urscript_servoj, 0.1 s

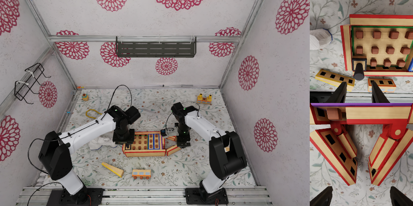R joints 21 95 69 -65 0 -69, 265 -200 88, 0 0 -100, 100 1 0, 91. L joints -42 99 81 -72 1 -43, 230 95 121, 0 0 -100, 2 -100 0, 39. Camera -130 -65 890, 63 1 -77, 0 -100 -1
servoj([0.3733, 1.6601, 1.2031, -1.1339, -0.0016, -1.2033]) # right
rq_move(3) # right
servoj([-0.7244, 1.7284, 1.4079, -1.2552, 0.0118, -0.7539]) # left
rq_move(147) # left

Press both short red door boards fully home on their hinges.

servoj([0.3744, 1.6720, 1.1740, -1.0860, 0.0016, -1.2027]) # right
rq_move(1) # right
